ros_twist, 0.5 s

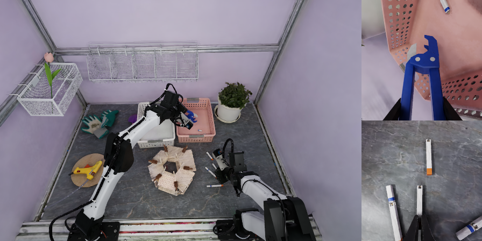R 254 -245 13, 52 27 -81, 46 -89 0, 6. L 548 -77 130, 59 -47 -66, -31 62 -72, 48. Camera -136 -53 874, 64 -1 -77, -2 -100 0

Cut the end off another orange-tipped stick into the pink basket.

right_twist: {linear: {x: 0.000, y: -0.001, z: 0.000}, angular: {x: 0.00, y: -0.01, z: 0.00}}
right_gripper: {position: 0.020}
left_twist: {linear: {x: 0.000, y: 0.001, z: -0.001}, angular: {x: 0.00, y: 0.00, z: 0.00}}
left_gripper: {position: 0.046}
